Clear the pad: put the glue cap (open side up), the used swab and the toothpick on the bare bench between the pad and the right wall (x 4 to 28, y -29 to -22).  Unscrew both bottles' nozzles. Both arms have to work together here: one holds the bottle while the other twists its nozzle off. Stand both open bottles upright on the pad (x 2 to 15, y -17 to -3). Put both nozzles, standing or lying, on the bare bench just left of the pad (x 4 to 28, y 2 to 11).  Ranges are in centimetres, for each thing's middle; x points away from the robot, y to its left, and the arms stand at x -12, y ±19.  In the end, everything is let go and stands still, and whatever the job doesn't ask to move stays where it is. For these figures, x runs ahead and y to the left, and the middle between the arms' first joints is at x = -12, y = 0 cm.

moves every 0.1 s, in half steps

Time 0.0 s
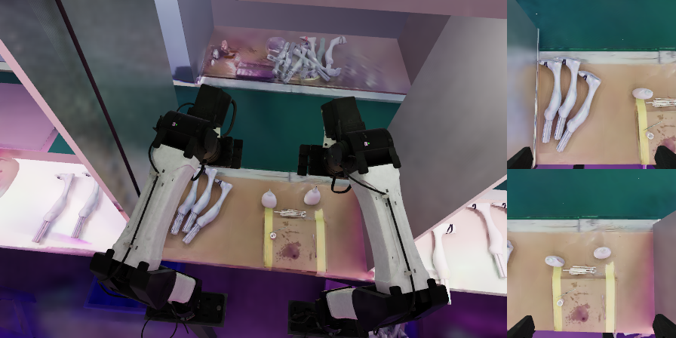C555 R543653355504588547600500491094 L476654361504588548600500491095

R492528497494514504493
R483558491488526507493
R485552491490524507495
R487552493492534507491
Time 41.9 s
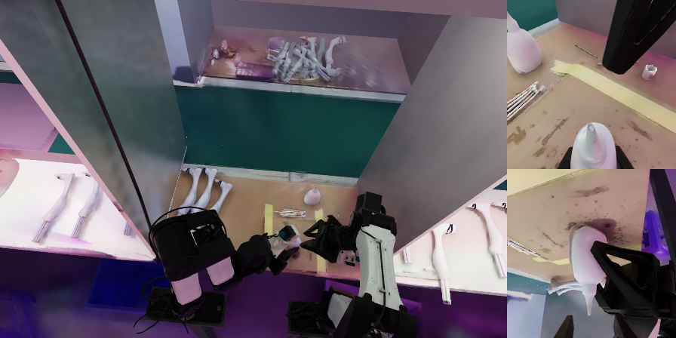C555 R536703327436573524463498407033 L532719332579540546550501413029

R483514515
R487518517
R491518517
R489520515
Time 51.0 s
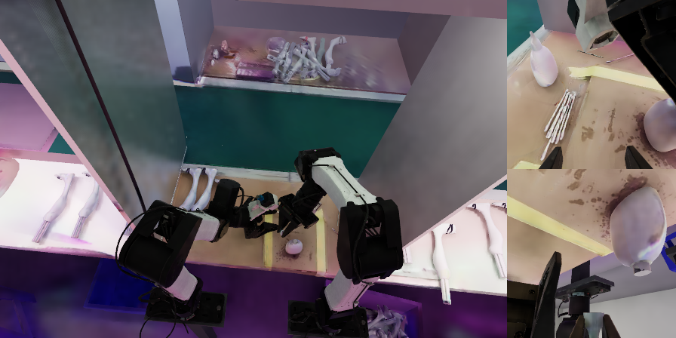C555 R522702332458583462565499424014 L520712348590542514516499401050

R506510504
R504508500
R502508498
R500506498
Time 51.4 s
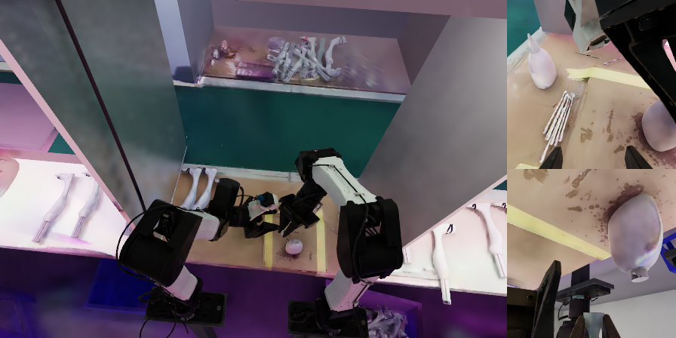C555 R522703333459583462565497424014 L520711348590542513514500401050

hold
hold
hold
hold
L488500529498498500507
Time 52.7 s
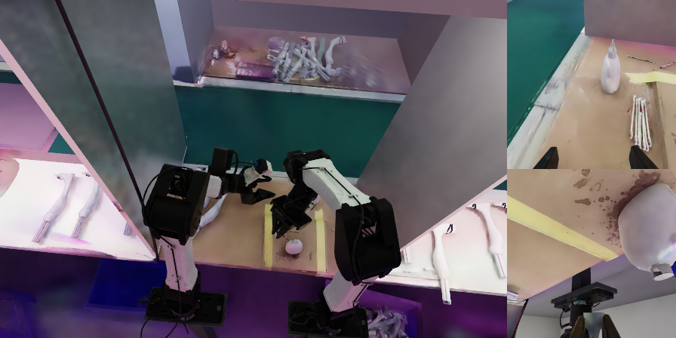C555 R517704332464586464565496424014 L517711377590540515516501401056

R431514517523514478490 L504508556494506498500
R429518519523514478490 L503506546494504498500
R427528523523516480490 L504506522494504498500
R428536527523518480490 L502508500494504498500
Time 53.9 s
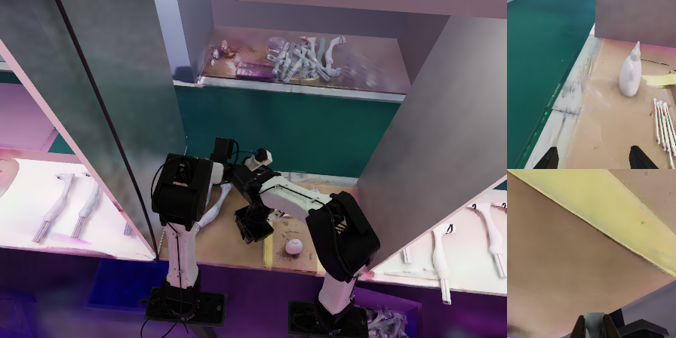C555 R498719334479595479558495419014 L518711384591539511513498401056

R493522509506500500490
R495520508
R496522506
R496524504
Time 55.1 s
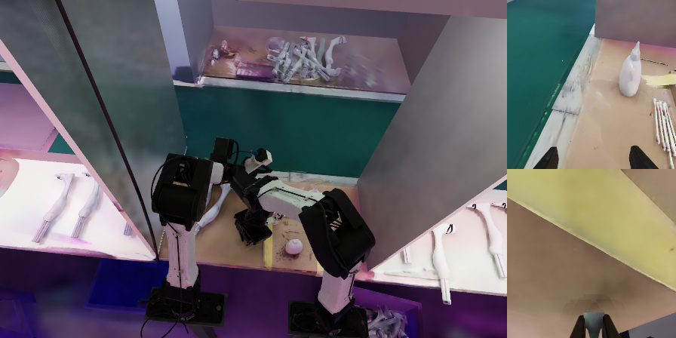C555 R497724335478596481558497419014 L518711384591539511513498401056

hold
hold
hold
hold
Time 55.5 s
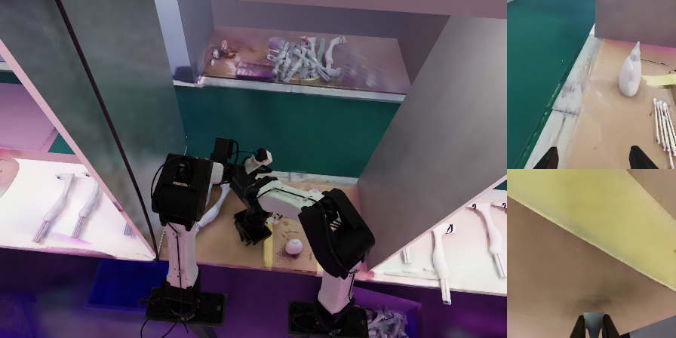C555 R497725335479596482558498419014 L518711384591539511513498401056

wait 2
R500500500500500500516
R500500500500500500516
R500500500500500500514
hold
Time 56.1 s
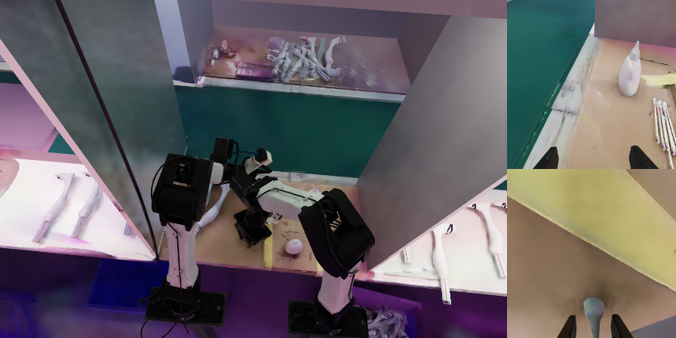C555 R497725335479596482558498419029 L518712384591539511513498401056

hold
hold
R500470500
R500440500
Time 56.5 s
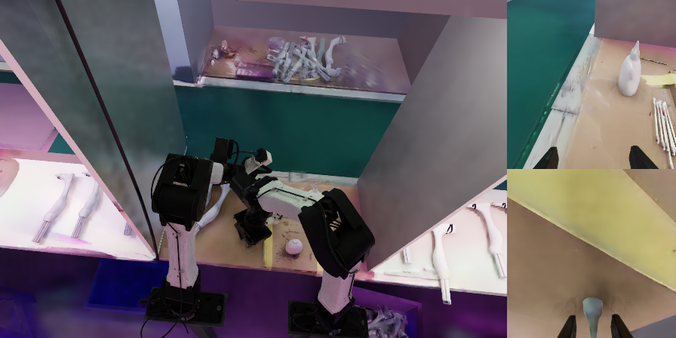C555 R497724335479596481558497419029 L518712384591539511513498401056

R500438500
R517424507502508506500 L521504490
R538418505501516510500 L545510479500498500500
R545416507499518512500 L554510476
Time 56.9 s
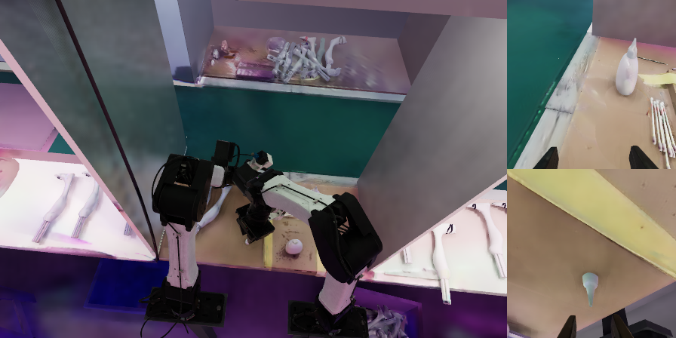C555 R500716336477596483555498416029 L520714381591539510513496401056

R557422512499524516500 L572508475504496502500
R561432512497526518500 L579502480508492501500
R559444508497524520500 L571500487508490501500
R562448504497524520500 L573500489508488499500
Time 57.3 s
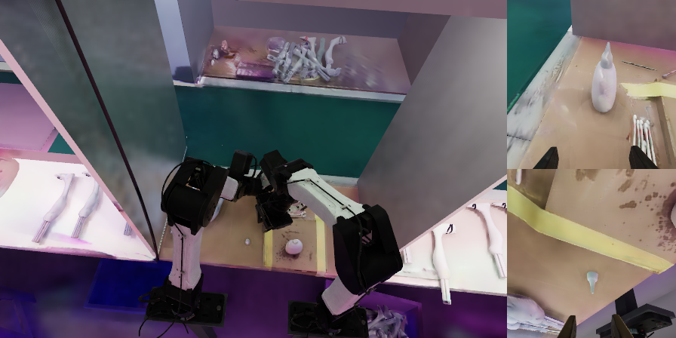C555 R510708340468594488540501408029 L531717374591541508511496401056

R562452500496524522500 L576500493508486499500
R556454498495522520500 L570502493506486500500
R556452500497522520500 L566510499504488500500
R552454498497520520500 L555516512504488500500
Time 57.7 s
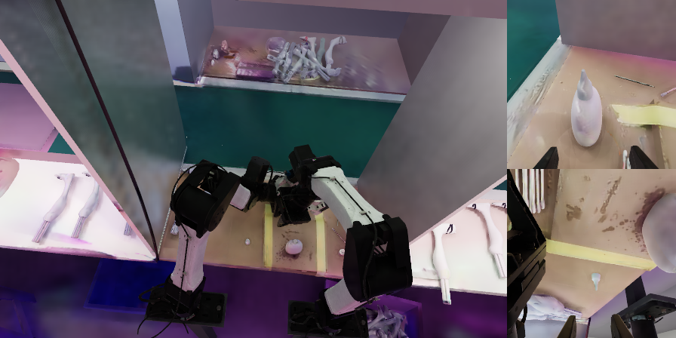C555 R521703343460591491524501403029 L541718370591541510512497401056

R548454499499518520500 L547518519504488500500
R534458498501512518500 L540506521506490498500
R522458498503508516500 L538494525508492497500
R518458503505508516500 L536490528510492495500
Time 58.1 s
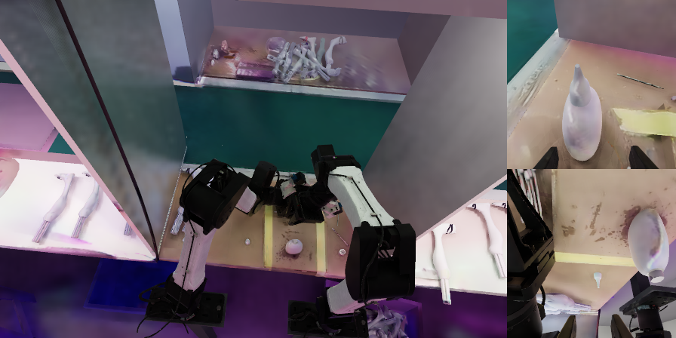C555 R528701343454588493514499401029 L545722370590542512515496401056

R519456507507508514500 L536492526508494497500
R516458505509506513500 L531498520506494498500
R510460503509504511500 L529496518506494498500
R510462503509504511500 L527496516506494498500
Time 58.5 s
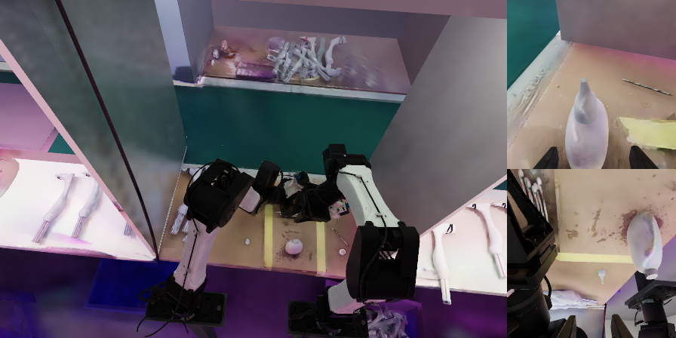C555 R532699343451587495509499400029 L548722371590542512515497401056

R510462503509504509500 L527496516506496498500
R510462505509504509500 L529494516506496498500
R506466504507504510500 L527494516506496498500
R502468502509502507500 L523492514506496498500
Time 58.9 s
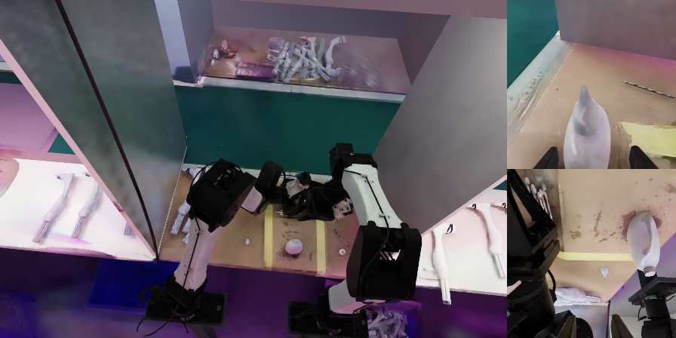C555 R534697344449586497506500400029 L549723371590542512515497401056

R498472500507500508500 L519492515506496498500
R496472500509498507500 L517492515506496498500
R498472502508498505500 L517492515506496498500
R498474502508498505500 L517492515506496498500
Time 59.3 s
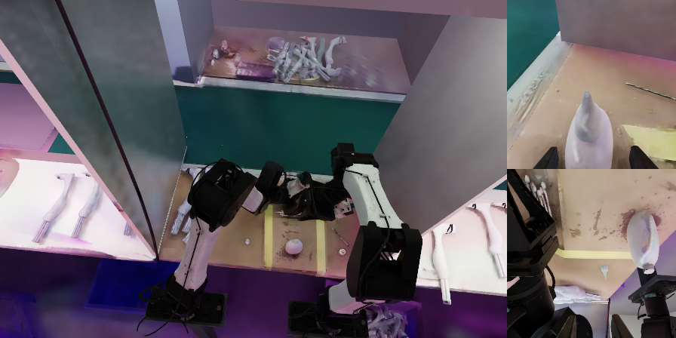C555 R534696344448585497506500400029 L550723372590542513516497401056

R498476502508500505500 L513492511506496498500
R498484500504500504500 L509494507
R498492500 L504496504
hold
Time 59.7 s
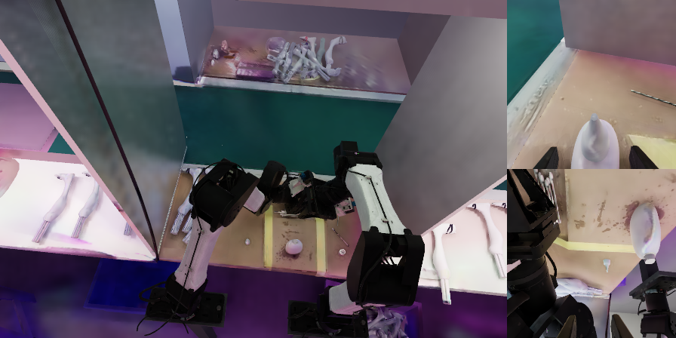C555 R534693344446584500506504400029 L552722373590541515517499401056

hold
hold
hold
hold
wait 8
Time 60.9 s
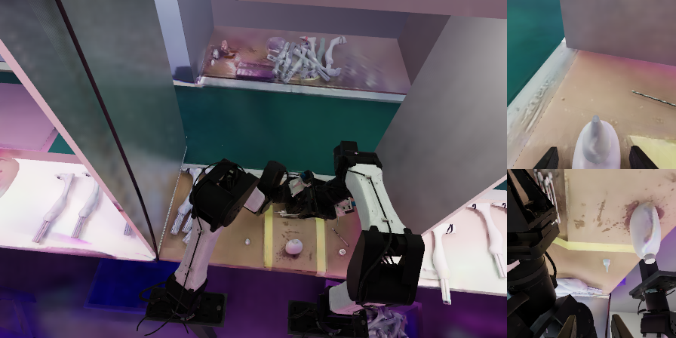C555 R534694344446584499506503400029 L552722373590540516517499402056

hold
hold
L500500500500500500464
L500500500500500500464
L500500500500500500481
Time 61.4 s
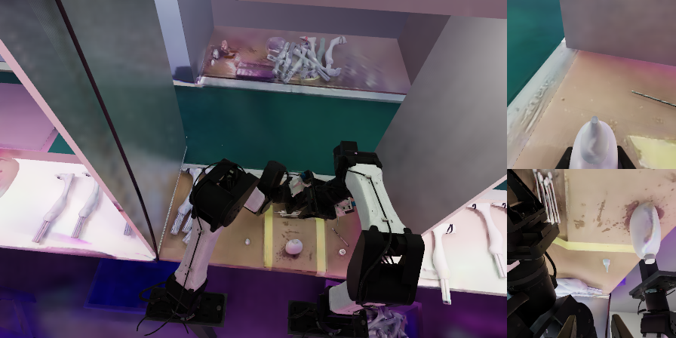C555 R534694344446584499506503400029 L552722373590540516517499402031

L500500500500500500489
L500500500500500500490
L500500500500500500490
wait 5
L494472494
L489444491
L468436470500488500490
L449432456502478498490
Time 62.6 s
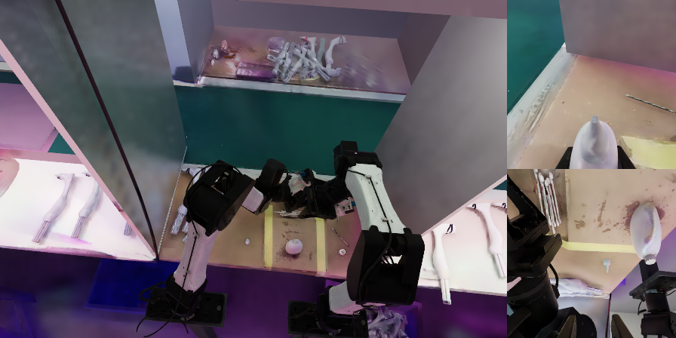C555 R534694344446584500506503400029 L549717371590541517519499402031

L444452450500474498490
L445470454502466498490
L441478460504460498490
L443478466506462496490
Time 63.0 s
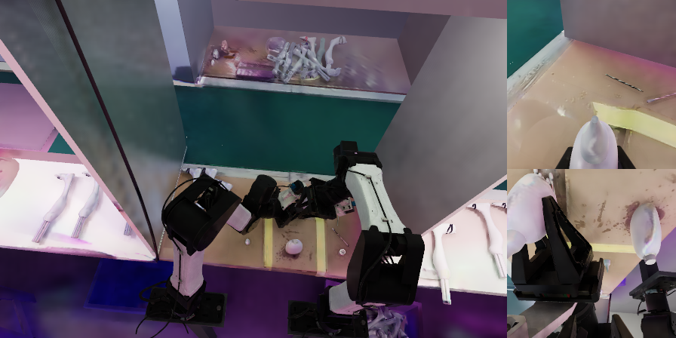C555 R534694344446584500506503400029 L540717359585545527532497405031

R496510500500510506500 L442472472510460493490
R492516501499520510500 L444468476511460491490
R488522499497526514500 L444470474510460493490
R490512501501522514500 L463468489511470491490
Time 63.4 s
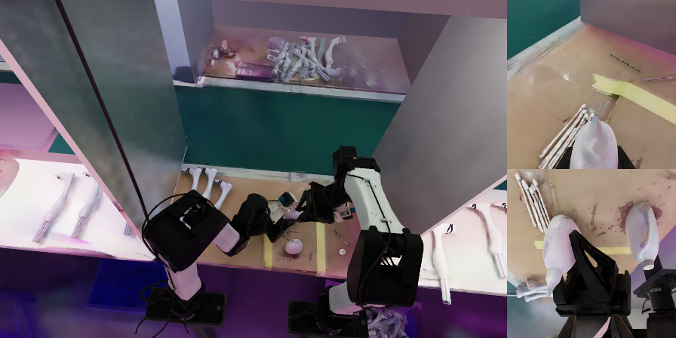C555 R533697343444583500499499400029 L531717352579546542548498412031

R489506509505524514500 L473472494511478491490
R489506513507524516500 L476482496511480491490
R486510503503524516500 L469492492508480493490
R488508501501522516500 L473490492508482493490
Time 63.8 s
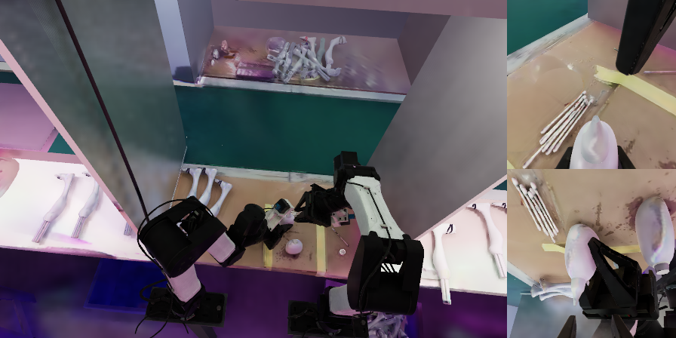C555 R532699344441580507488500401029 L528718349575545547554499416031

R490502503503518514500 L480482499509486491490
R490502503503518514500 L486482505509490491490
R488504501503520514500 L488484507509492491490
R488508499501520514500 L490494505508494493490
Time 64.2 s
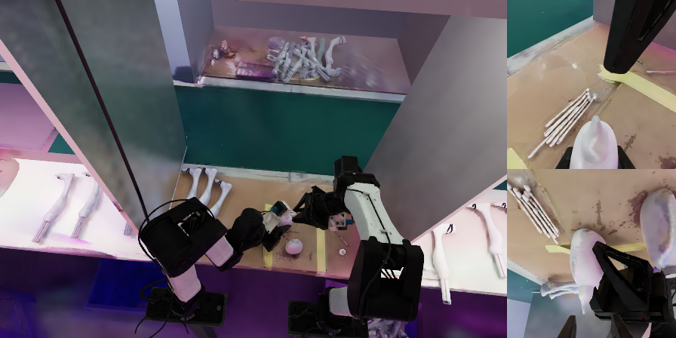C555 R531701345439578513479499402029 L526718349575543551556500417031

R488508499501522516500 L488504501506494496490
R488506501501520516500 L488506501504494496490
R490502501503516512500 L490498501504494496490
R492496503503510510500 L490498501502494498490
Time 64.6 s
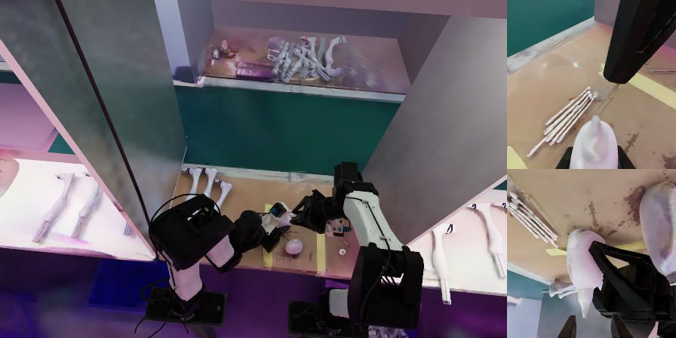C555 R530703345437575517471498404029 L526719349575541552557500418031

R494494500505506508500 L488498499
R494496496502502506500 L488498499
R496496494502502506500 L488498499
R495496492 L490498499
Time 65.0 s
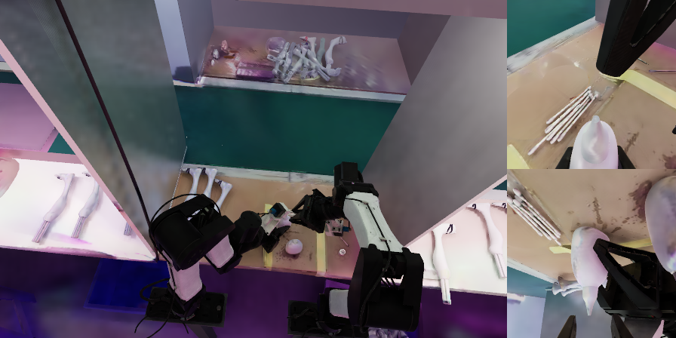C555 R530703345436574519469498405029 L526719349575541552557500418031

R496498494 L492498501
R496498496 L494498500
L496498500
hold
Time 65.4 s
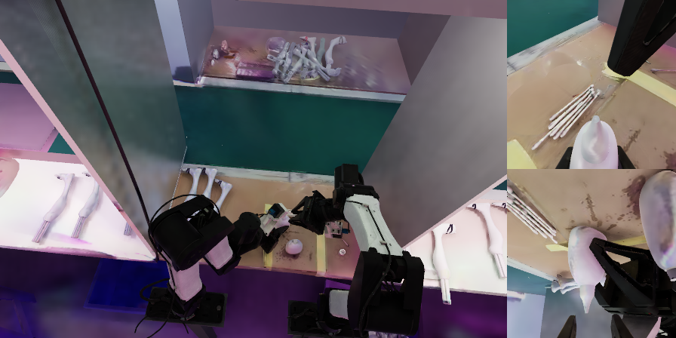C555 R529702344435573519469497405029 L525719349574541554559500419031

hold
hold
hold
R492510507
R487516513
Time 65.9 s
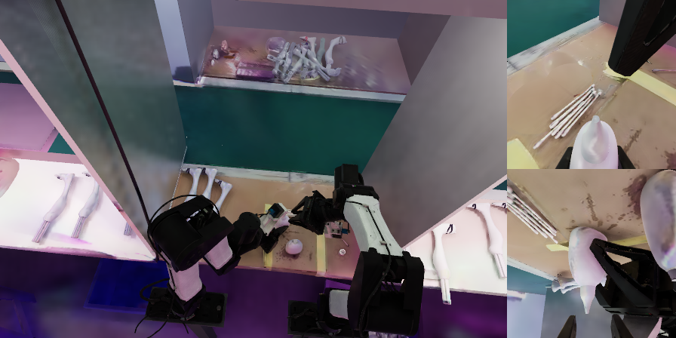C555 R529702344435573520469498405029 L525719349574541554559500419031

R485520519
R485520519
R487522515
R489522511
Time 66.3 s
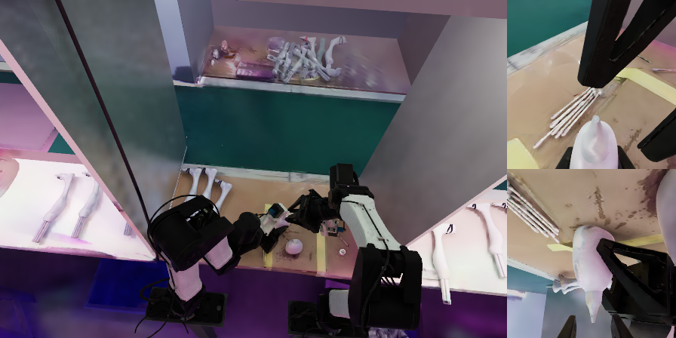C555 R527704346434572521468498405029 L525719349574541554559500419031

R489524509
R489524509
R488526507
R492520507
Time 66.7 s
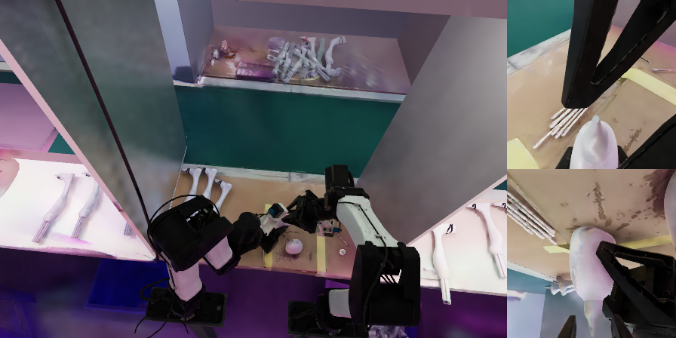C555 R525706347433572520469498405029 L525719349574541554559500419031

R498518506
R500514506
R502514504
R502514502496500494500
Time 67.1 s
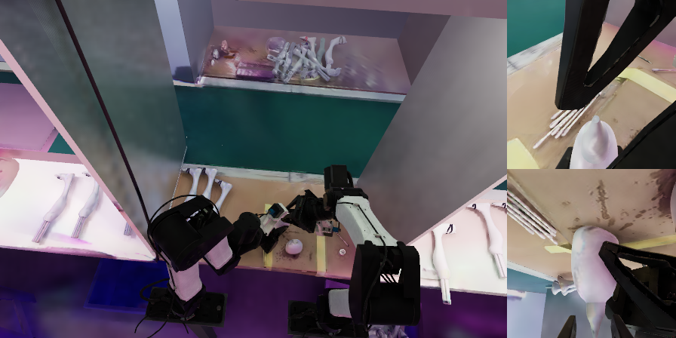C555 R525707348434572521468498405029 L525719349574541554559500419031

R502514502496498494500
R500510502
R500504502
hold
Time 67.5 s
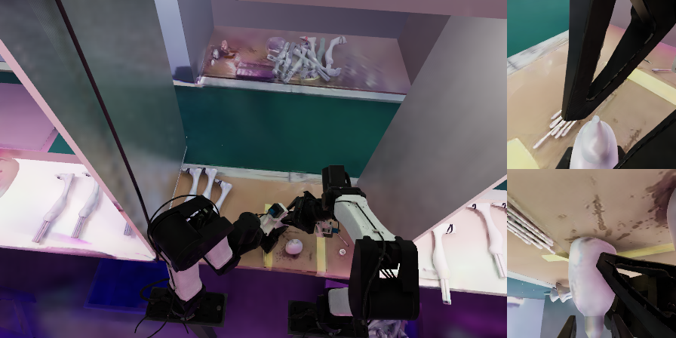C555 R525709347435574519469496405029 L525719349574541554559500419031

R500496504
R500496504
R500496504
R500494504
R500496502
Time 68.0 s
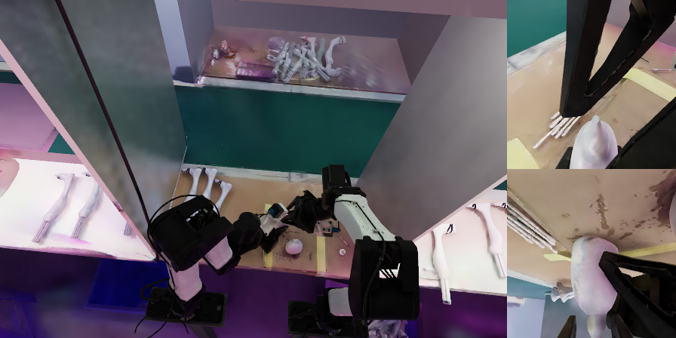C555 R525708348435574519469497405029 L525719349574541554559500419031

hold
hold
hold
R500500500500500502471
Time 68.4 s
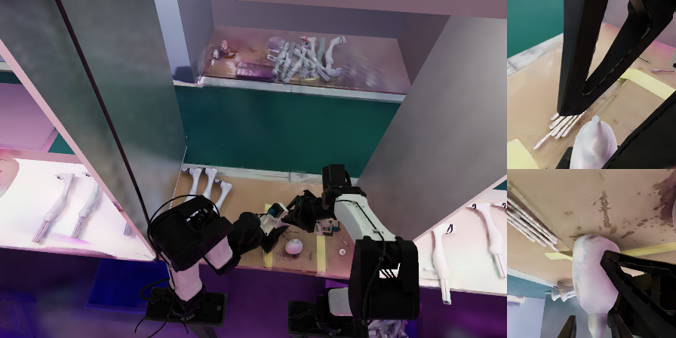C555 R525708348435574519469497405022 L525719349574541554559500419031

R500500500500500502471
R500500502502502500486
R500500502502502500486
R500500502500502500486
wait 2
R500500502502492500490 L500500500500506500490
R500500502502482500490 L500500500500512500490
R500500502500466500490 L502500498500520500490
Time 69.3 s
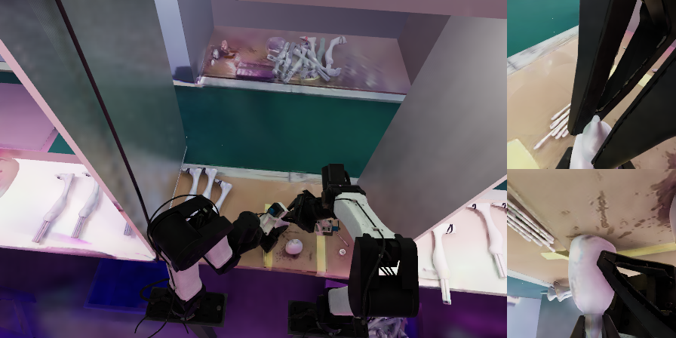C555 R524708348434574516473497404014 L524719349574541553558500419031

R500498500500454500490 L504500494502526500490
R502498494500448500490 L507500489502532500490
R503498490502446500490 L509500485502536500490
R505500488502444500490 L511500481502540500490
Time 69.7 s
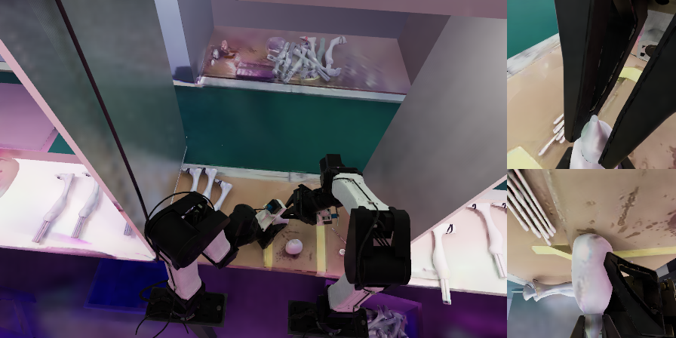C555 R524708350432573500496497400014 L524719351579541546551500414031

R505500486502442500490 L511502479502542500490
R507500483502442500490 L512502477502542498490
R507500483502442500490 L512502475502542498490
R507502483502440500490 L512504473500544498490
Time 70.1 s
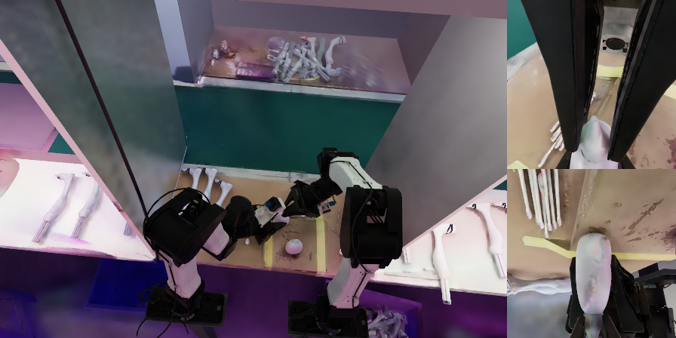C555 R524708350433572483522498402014 L524718351584541535539500408031

R505502484500440498490 L510504473500544498490
R505504484500440498490 L510506471498544498490
R507504481500438498490 L510504469498544498490
R507500481498448498490 L510504467498540498490
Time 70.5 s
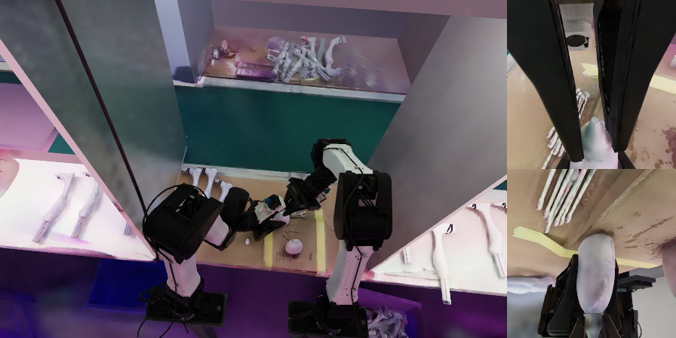C555 R524708351440573468547500412014 L525719352588542524527500404031

R505496480496454500490 L508502469500536496490
R505490480496470500490 L506502470500530496490
R503486484494480500490 L506502473498524496490
R501486486494488500490 L504504474498520496490
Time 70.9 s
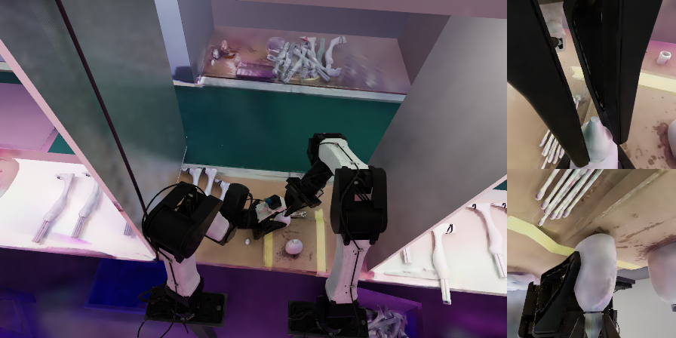C555 R525707350446574460558500419014 L526718351590541517518501402031

R499482490494492500490 L502506478496514496490
R497482490494494502490 L500510478494512498490
R496484494496496502490 L501510480494510498490
R496488496 L499510484494508500490
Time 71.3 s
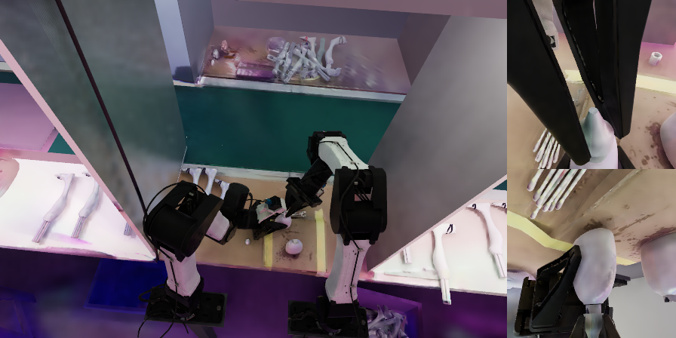C555 R525705349447574458560497420014 L526718349591540512513501401031

R496490500 L499508488494504500490
R496492500 L498504494
R497492492 L498502504
R497492488494498502490 L499502508
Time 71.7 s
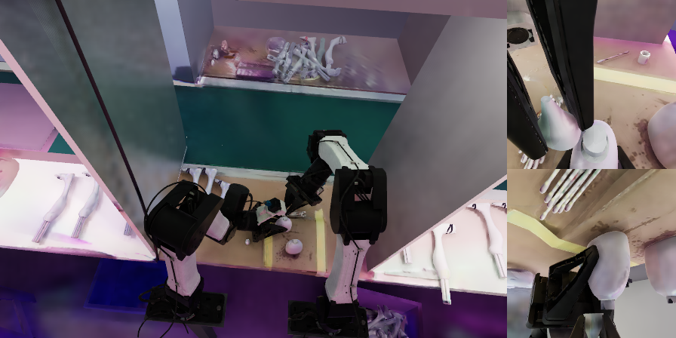C555 R525705350447575459561500421014 L526719347592539508510498400031

R497492488494498502490 L499502508
R497492488492500503490 L499502508
R497494490492500503490 L497502508
R497494490494500502490 L499502508
